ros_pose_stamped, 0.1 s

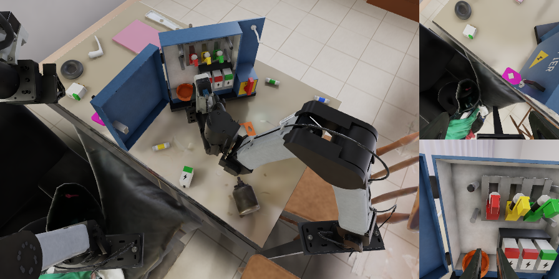R 385 45 159, 98 19 5, 19 -98 5, 19. L 266 359 304, 46 2 -89, 2 -100 -1, 92. Camera -60 53 693, 46 -5 -88, -6 -100 2
right_pose: {position: {x: 0.3851, y: 0.0448, z: 0.1592}, orientation: {x: -0.682, y: -0.085, z: -0.724, w: 0.052}}
right_gripper: {position: 0.0189}
left_pose: {position: {x: 0.2655, y: 0.3585, z: 0.3039}, orientation: {x: -0.971, y: -0.009, z: -0.239, w: 0.008}}
left_gripper: {position: 0.0922}

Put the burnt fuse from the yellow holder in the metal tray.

right_pose: {position: {x: 0.3773, y: 0.0406, z: 0.1797}, orientation: {x: -0.683, y: -0.063, z: -0.725, w: 0.067}}
right_gripper: {position: 0.0188}
left_pose: {position: {x: 0.2655, y: 0.3585, z: 0.3039}, orientation: {x: -0.971, y: -0.009, z: -0.240, w: 0.008}}
